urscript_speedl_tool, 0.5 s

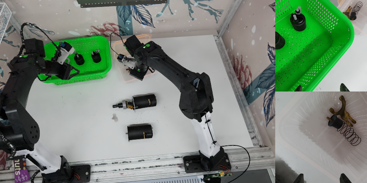R -3 745 480, -11 96 25, 44 -18 88, 48. L -310 682 460, 43 79 44, 81 -13 -57, 50. Camera 847, -1 89 45, 100 1 0

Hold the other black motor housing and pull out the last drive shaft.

speedl(in_tool([-0.023, -0.030, -0.018, 0.05, -0.07, 0.47]), a=5) # right
rq_move(124) # right
speedl(in_tool([-0.027, 0.113, 0.047, -0.37, 0.04, 0.31]), a=5) # left
rq_move(119) # left
